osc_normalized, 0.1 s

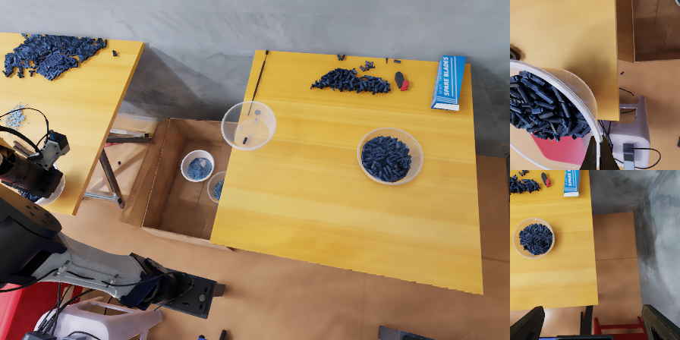R 269 -347 811, 47 0 -88, -2 -100 -1, 92. L 154 642 578, 1 25 -97, -8 -97 -25, 4. Camera 65 20 1221, 33 20 -92, 24 -96 -12

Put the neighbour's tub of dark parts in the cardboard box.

[0.000, 0.000, 0.000, 0.000, 0.000, 0.000, -1.00, 0.021, -0.084, 0.024, 0.005, -0.003, -0.001, 0.99]
